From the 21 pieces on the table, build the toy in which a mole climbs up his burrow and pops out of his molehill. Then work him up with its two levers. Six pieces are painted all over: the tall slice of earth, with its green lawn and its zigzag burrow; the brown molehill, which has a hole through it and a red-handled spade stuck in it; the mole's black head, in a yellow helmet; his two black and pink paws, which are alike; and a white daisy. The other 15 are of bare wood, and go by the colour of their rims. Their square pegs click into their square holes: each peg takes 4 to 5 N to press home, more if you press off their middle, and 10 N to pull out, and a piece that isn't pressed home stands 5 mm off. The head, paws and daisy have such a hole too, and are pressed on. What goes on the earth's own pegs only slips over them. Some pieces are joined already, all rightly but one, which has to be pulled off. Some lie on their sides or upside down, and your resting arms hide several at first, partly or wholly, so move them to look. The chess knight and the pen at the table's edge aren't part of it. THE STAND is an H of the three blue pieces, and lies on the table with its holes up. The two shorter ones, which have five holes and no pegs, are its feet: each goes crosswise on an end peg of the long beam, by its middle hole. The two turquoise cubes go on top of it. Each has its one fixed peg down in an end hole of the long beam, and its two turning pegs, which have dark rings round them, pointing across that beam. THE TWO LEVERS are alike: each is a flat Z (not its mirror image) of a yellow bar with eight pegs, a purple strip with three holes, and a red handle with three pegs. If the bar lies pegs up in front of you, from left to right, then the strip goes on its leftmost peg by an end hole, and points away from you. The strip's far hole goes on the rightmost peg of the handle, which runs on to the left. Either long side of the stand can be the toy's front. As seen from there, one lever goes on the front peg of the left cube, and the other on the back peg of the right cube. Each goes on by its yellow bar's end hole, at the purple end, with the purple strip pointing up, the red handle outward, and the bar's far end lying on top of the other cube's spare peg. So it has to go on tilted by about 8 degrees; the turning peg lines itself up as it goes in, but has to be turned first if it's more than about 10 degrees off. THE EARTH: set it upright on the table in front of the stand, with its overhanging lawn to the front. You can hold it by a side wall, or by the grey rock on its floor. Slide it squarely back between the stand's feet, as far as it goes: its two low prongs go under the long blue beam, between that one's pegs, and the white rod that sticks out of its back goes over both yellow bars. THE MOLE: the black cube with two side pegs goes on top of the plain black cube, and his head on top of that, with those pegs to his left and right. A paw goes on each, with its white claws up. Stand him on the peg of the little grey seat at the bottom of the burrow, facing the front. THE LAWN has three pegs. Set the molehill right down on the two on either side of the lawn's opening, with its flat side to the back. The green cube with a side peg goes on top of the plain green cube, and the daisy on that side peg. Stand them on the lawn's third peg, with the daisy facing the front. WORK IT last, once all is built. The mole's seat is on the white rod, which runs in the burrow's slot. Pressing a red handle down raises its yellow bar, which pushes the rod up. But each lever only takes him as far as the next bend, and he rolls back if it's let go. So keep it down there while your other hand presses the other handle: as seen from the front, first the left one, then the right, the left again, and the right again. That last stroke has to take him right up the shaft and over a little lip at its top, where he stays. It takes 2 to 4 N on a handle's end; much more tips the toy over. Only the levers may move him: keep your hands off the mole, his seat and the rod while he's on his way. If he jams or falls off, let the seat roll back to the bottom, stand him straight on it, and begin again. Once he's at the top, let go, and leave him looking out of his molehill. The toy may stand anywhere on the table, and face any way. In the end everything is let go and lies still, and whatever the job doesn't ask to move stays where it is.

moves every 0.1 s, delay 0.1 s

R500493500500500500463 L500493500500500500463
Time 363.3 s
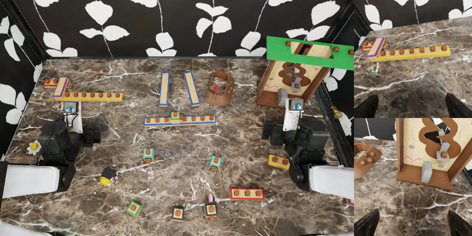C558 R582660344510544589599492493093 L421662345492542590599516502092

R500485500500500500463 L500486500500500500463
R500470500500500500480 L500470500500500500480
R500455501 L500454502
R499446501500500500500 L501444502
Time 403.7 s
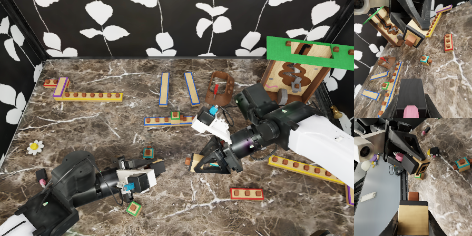C558 R509633294417550475512560579031 L486639296586532540519552417031

R495496500 L518459488531530486490
R496497500 L514460487527524487490
R497498499 L513462488525521487490
R497498499 L512463490524519488490
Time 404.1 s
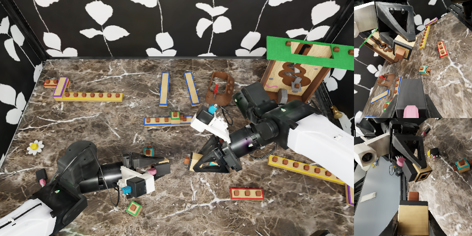C558 R508632294417550475512560579031 L490638296594523525505563423031

R497498499 L509467492520516489490
R497498499 L508468494519514490490
R498498499 L508466494520514489490
R499498499 L508467495518512490490
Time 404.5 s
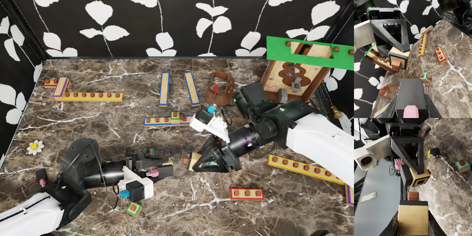C558 R508632294417550474512561579031 L492637294597517516500569428031

R499498499 L506467496517511491490
L504465497515508491490
L503466497514507491490
L502470497512506492490
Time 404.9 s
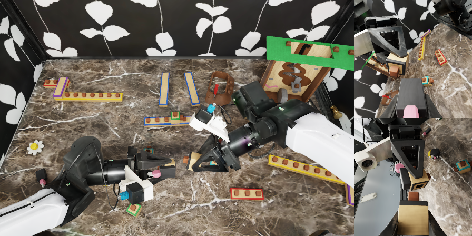C558 R507632294417549474511561579031 L494636294598514512498573432031

L502472497511506493490
L501473497510505493490
L501473498510505494490
L501473498510505494490
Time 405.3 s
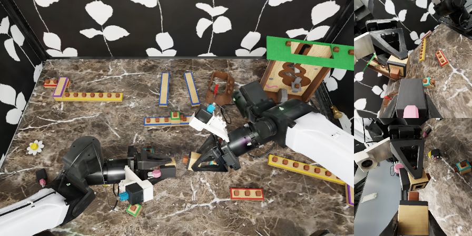C558 R507632294417549474511561578031 L494636294598513512498574433031

L501473498509505494490
L501474497509505494490
L501474497509505494490
L501474497509505494490
L501474497508505494490
L501474497508505494490
L501474497508505494490
L501474497508505494490
L501474497508505494490
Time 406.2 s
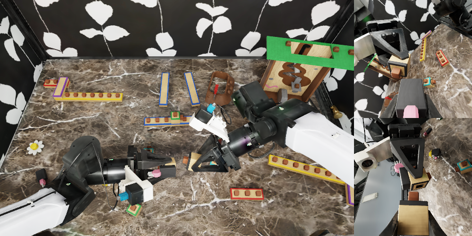C558 R507632294417549473511562578031 L494635294599513511498575434031

L501477497508504494490
L500483497506503495490
L500491498504502497490
L500495499
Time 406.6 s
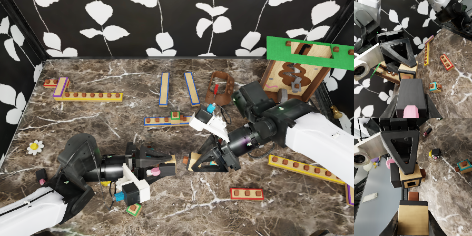C558 R507632294417549473511562578031 L494630294599508508499579438031

L500496500
L500497500
L500497500
L500497501
L500497501
L500497501
L500497501
L500497501
L500498501
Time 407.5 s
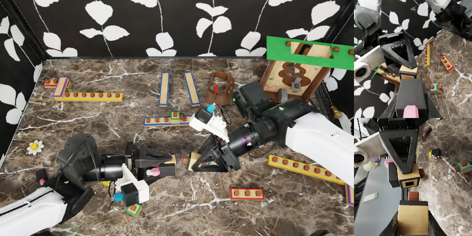C558 R507632294417549473511562578031 L494629293599507508499579439031

hold
hold
hold
hold
